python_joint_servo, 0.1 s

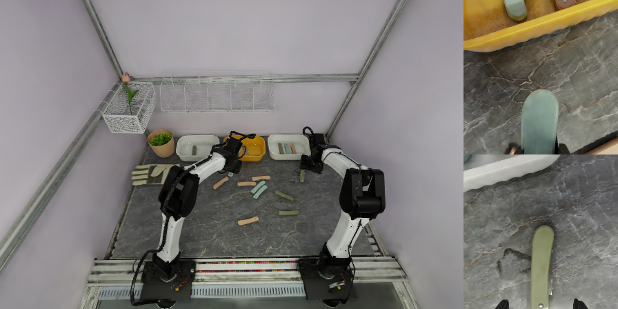R joints -2 110 82 -41 5 13, 441 -331 84, 36 -10 -93, -28 -96 0, 45. L joints -31 120 94 -34 -4 -8, 446 47 86, 44 -19 -88, -39 -92 1, 23. Camera -124 70 875, 64 -1 -77, -2 -100 1
right.servo_j([-0.028, 1.917, 1.425, -0.715, 0.093, 0.232])
right.gripper.move(0.045)
left.servo_j([-0.549, 2.090, 1.636, -0.602, -0.075, -0.131])
left.gripper.move(0.023)

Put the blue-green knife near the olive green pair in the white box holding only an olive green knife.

right.servo_j([-0.016, 1.823, 1.315, -0.658, 0.140, 0.302])
right.gripper.move(0.046)
left.servo_j([-0.403, 2.073, 1.676, -0.550, -0.079, -0.130])
left.gripper.move(0.000)
